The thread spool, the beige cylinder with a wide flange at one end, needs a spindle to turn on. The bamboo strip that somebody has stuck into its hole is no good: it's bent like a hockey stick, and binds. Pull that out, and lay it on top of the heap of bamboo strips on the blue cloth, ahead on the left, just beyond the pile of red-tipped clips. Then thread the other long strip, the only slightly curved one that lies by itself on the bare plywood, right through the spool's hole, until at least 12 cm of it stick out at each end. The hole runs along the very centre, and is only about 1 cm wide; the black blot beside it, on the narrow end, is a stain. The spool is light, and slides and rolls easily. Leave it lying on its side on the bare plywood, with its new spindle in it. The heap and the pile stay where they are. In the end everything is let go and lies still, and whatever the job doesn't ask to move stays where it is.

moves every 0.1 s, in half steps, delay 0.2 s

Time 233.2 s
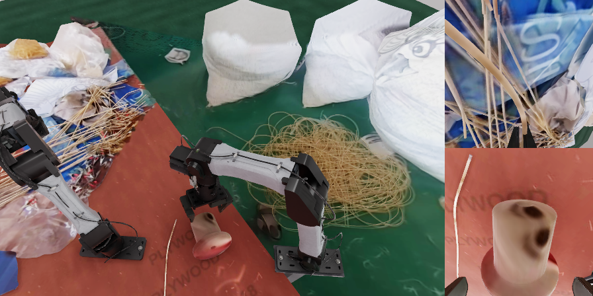C555 R488689318496595468589518541091 L330690402477587544451451572005

L498496499
L498496499
L498496499
L498496499
L500496500
L500496500
L500496500
R505518489500506500500 L500506500
R509538480500512500500 L500516500
R515544472500514500500 L503524499
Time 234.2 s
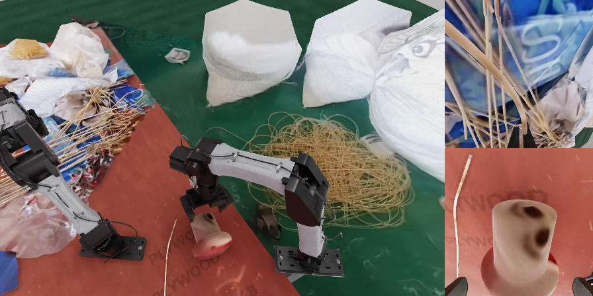C555 R487690318496595468590518541091 L330691402476587543451451572005

R510532467501514503500 L503528499
R501518472502510505500 L503528499
R497514477502508505500 L503530499
R496500485502504505500 L503524499
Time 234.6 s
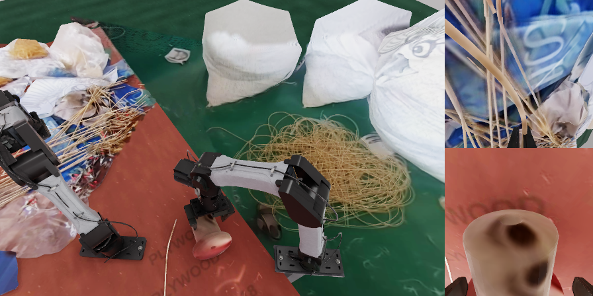C555 R490702315497595468592516535091 L330694402476586544451450571005

R498500486 L503524499
R495502487501500507500 L502524501
R496506485502500505500 L503528499
R497498488 L503526499
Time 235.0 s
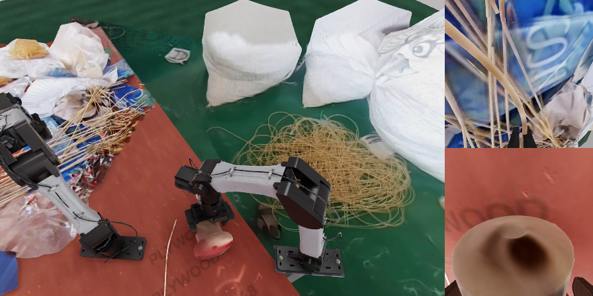C555 R489706313496595468593516533091 L330696402475586545451449571005

R494496489 L503526499
R493496490 L503526499
R493500490 L503528499
R496502489 L503532499
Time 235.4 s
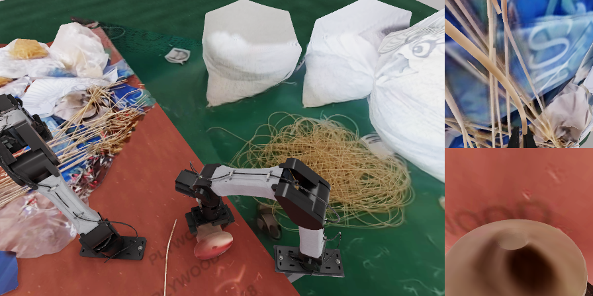C555 R489709312495595469593516533091 L330697402475586545451449571005

R496506489 L503532499495500498496
R496502489 L503530499495500498496
R497498492 L503524499
R497496492 L504522500
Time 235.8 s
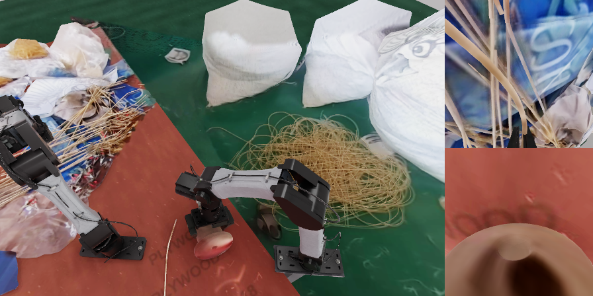C555 R489711311494595469593517533091 L330698402475586545451449571005

R497494492 L504520500
R497494492 L504520500
R496494494 L504518500
R497494497 L504512502
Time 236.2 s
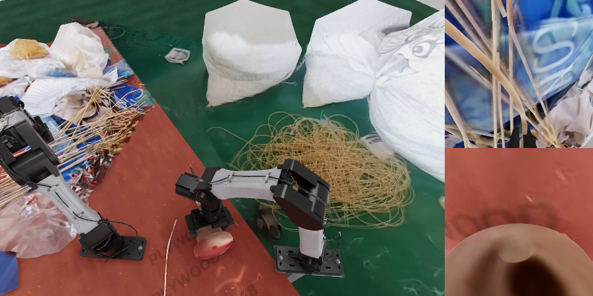C555 R489711311494595469593517533091 L330699402475586544451449571005

R498494499 L504504502
R498494499
R498496499
R498496499
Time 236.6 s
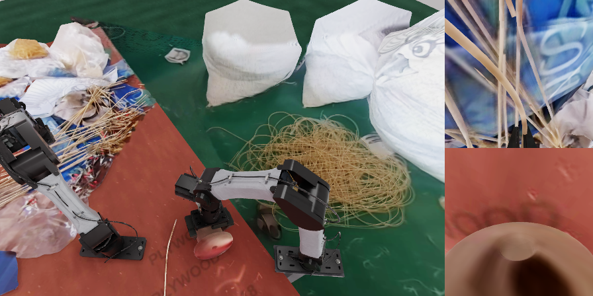C555 R489711310494595469593517533091 L330701402476587543451451572005

R498496499
R499496502
R499496502
R499496502
R499496502
R499496502
R499486502 L500498500500500500514
R500478504
R498480505501500503495 L500498500500500500512
R495484507501500503495
R492488508501500503490
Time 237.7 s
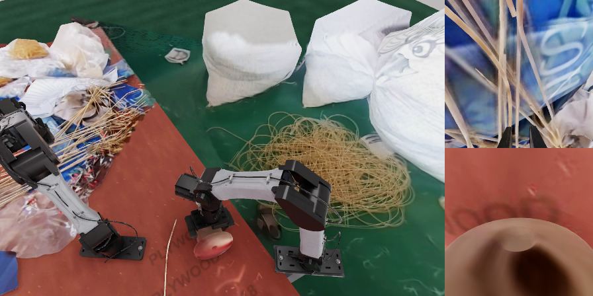C555 R489710310494595469593516533090 L330702402476587543451451572018

R492490508501500503490
R492490508501500503490
R492490508501500503490
R493490506501500503495
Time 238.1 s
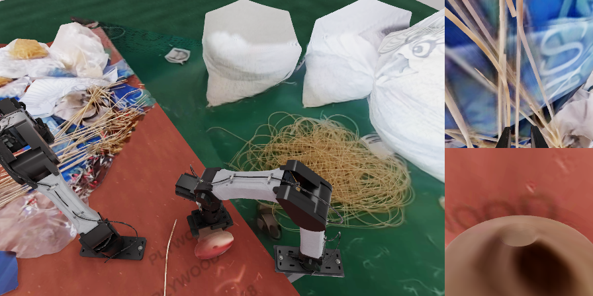C555 R489709310494595469593516533080 L330702402476587543451451572019

R494494504501500503495
R497488501499500502495 L502472495
R499478502499500502505 L507446488
R498470499 L511414485
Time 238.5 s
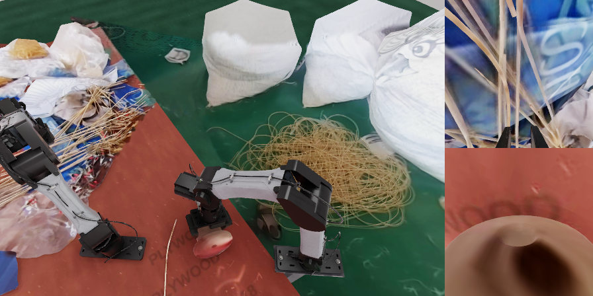C555 R489708310494595469593517534080 L330702401476587542450452572019

R496468498 L508380491509504508500
R499472497 L503366499514506513500
R502480486504502500500 L522384499512516516519
R507486475505504498500 L548414490509524515519
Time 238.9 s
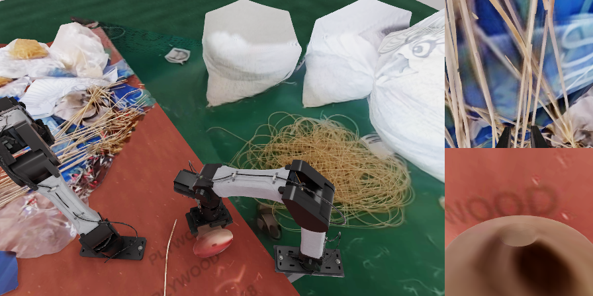C555 R489704310494595469593517534080 L335698396481591537448459575019

R509490469506506496500 L565438483503530512508
R516498463507508494500 L582462477499536508500
R524508460507510490500 L590474479497538507500
R528514460507512488500 L590480479495538507500
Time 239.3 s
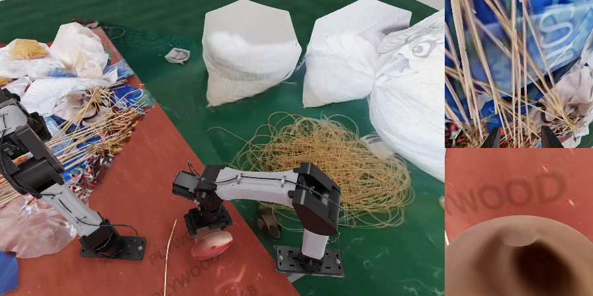C555 R488700307491596472592518534080 L340686393479589541457454578038

R528514462507512490500 L590478479497540507500
R527512464508512491500 L588476478498540510500
R523512467508512491500 L587478477497540507500
R522514466510512491500 L589480476497540507500
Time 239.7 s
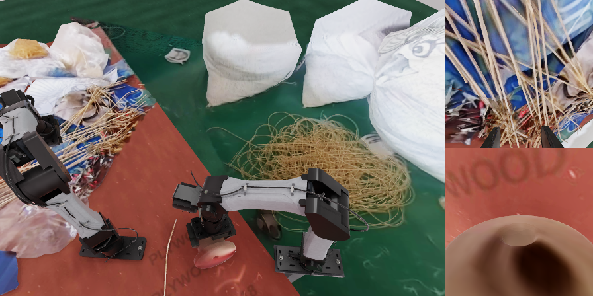C555 R491699301493597475594515532080 L354685389484590540473457586038

R523516467510512491500 L589482476497540507500
R525514467508512491500 L587484475497538507500
R525514467508514491500 L587482477497538507500
R525514467510514491500 L587484475497538507500
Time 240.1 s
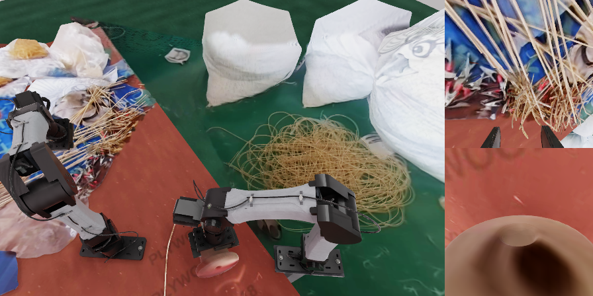C555 R493699295494598480595512530080 L369684385489592538491461591038

R525514467510514491500 L584486474496538509500
R524514469510514491500 L581486470496536509500
R524516469511514490500 L579488469496536509500
R525516472511514490500 L576490470496534509500
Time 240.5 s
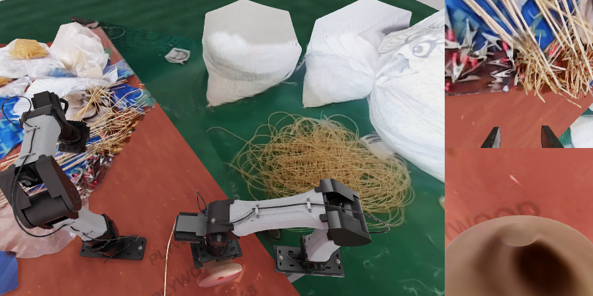C555 R495698289495598483596509528080 L382683382494593537508463593038

R527516475511512490500 L576492466494534508500
R526514476510512491500 L578494462494534508500
R528514477510512491500 L571494463496534509500
R529516480510512491500 L570494461496534509500
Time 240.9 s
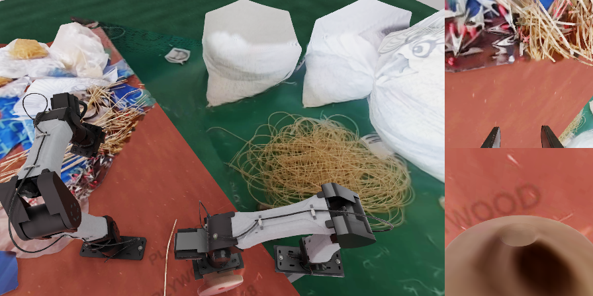C555 R496698283496599488597507525080 L398682376499594533528468591038

R528516482511512490500 L570496456494534508500
R526516485511512490500 L564498458494532508500
R523516488508510491500 L563500456494532508500
R518514488508510492500 L563502451494532508500
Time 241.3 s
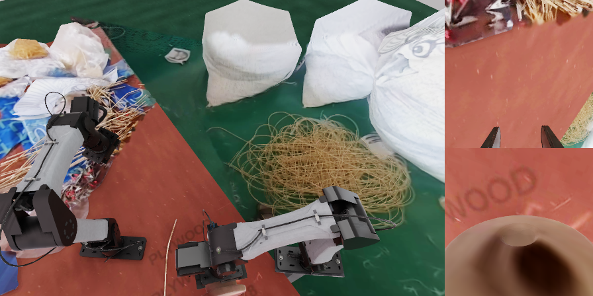C555 R498697278497600491597505522080 L411682370502596529546473585038

R518514488510508493500 L559502451497530507500
R517514490510508493500 L556502448497530507500
R515514491510508493500 L557504444495528507500
R513512495507506494500 L555504445495526507500
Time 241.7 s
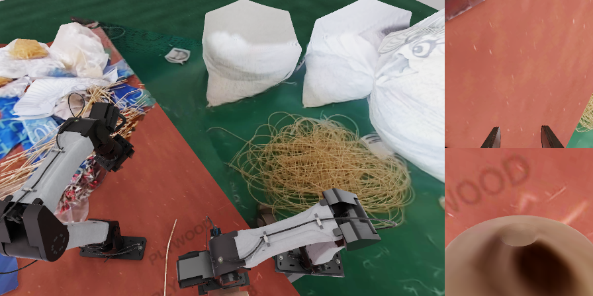C555 R500697275498600493598503520080 L423682362504597525563479574038

R511512496507506494500 L551506444495524507500
R510512498507506494500 L551508439493524506500
R508512497507504494500 L548508440494522504500
R507512499506504496500 L546510440494522504500
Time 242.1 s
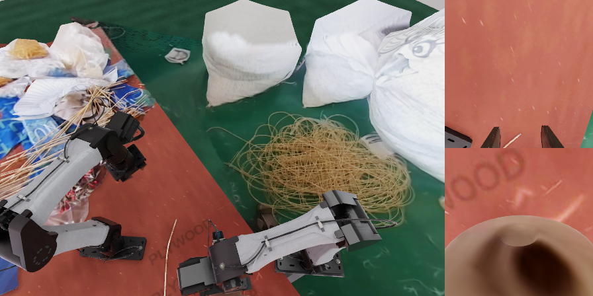C555 R501697274499600495598502518080 L433684352504598520578484561038

R504512500506504496500 L544510434496524505500
R504512502506502496500 L542512435496522505500
R504512502506502496500 L542512433493522506500
R504512502504502495500 L542512433493522506500
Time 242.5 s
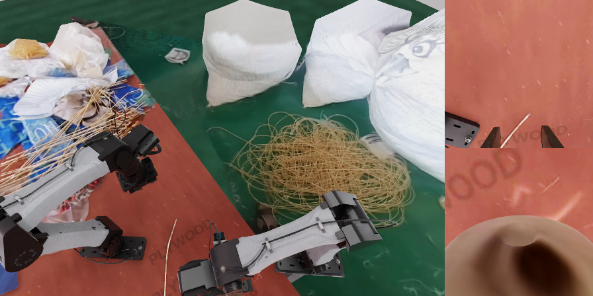C555 R501697273500600495599501517080 L443685342505599515588489546038

R504512502504502495500 L542514433493520506500
R504512502504502495500 L539520432492520508500
R504512502 L535524430492520508500
R504508502 L535524430492520508500
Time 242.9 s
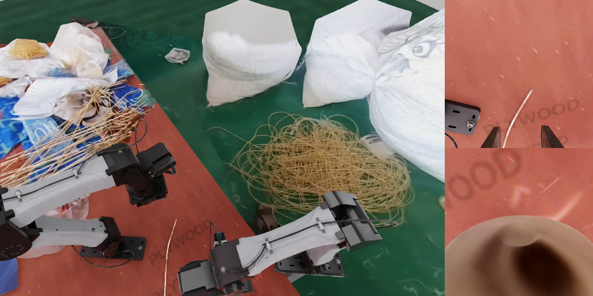C555 R502698273500600496599501516080 L452687330505599511595492529038

R504504502 L525532428490518507500
L517540427491516505500
L510544428491514505500
L505534443492508503500
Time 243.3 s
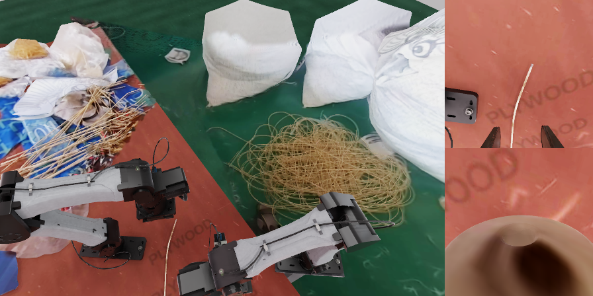C555 R502699273501600498599499516080 L457692318501600507599498513038

L499532454493506501500
L496530459493504501500
L494528460493504501500
L493524466495502502500
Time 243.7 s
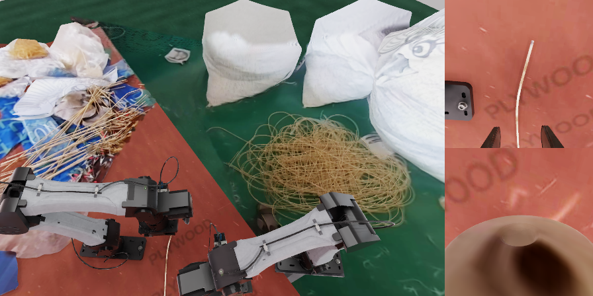C555 R502699273501600498599499516080 L458698309500600504600500504038

L493520471
L495518476496500500500
L496516479
L496514479496500500500
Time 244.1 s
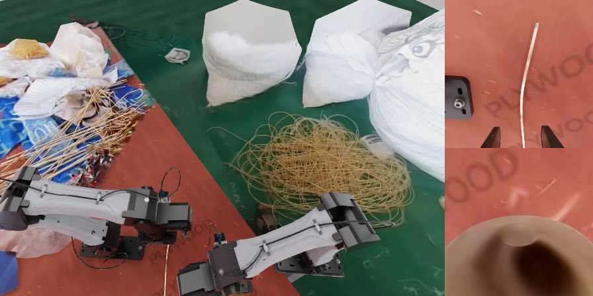C555 R502699273501600498599499516080 L458701305499600503600501501038

L496514479
L496514479496500500500
L495512482
L495508487
